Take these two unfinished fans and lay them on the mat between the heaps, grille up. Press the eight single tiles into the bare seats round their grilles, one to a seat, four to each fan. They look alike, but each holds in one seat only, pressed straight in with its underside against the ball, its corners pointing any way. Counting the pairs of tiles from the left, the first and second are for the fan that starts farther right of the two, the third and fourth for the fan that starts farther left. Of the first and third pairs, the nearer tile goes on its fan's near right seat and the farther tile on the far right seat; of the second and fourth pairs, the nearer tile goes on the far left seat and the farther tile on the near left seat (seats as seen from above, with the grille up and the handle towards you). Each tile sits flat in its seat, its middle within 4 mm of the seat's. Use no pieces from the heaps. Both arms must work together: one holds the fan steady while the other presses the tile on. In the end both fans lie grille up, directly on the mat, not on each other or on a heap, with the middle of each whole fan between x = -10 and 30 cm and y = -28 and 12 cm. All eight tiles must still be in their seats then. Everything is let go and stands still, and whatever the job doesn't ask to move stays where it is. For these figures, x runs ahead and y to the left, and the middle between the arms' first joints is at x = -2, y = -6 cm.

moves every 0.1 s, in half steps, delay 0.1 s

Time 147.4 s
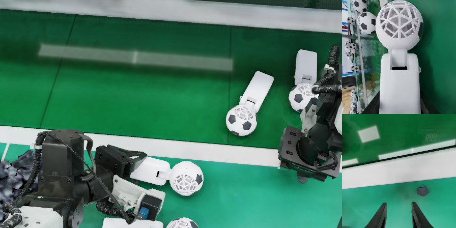C559 R557673321489599505594512467034 L483667325561557556477580444044

R551512485486502483500
R537504486491502489500
R527500489493500493500
R517498490495498494500
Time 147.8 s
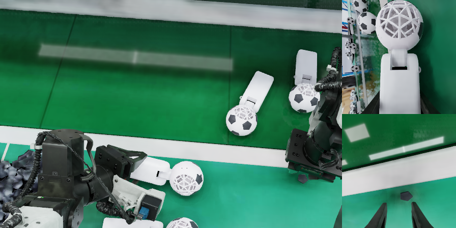C559 R562675320495600501594505466034 L483667325561557556477580444044

R515498492496498496500
R515498492
R515498492
R511498491
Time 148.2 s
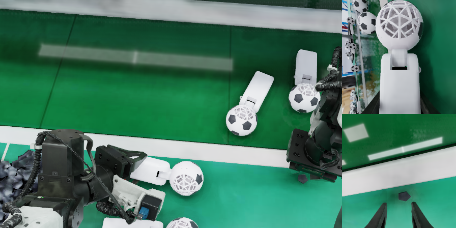C559 R563674321496600501594504466034 L483667325561557556477580444044

R505500489
R501500490
R499500492
R497500492
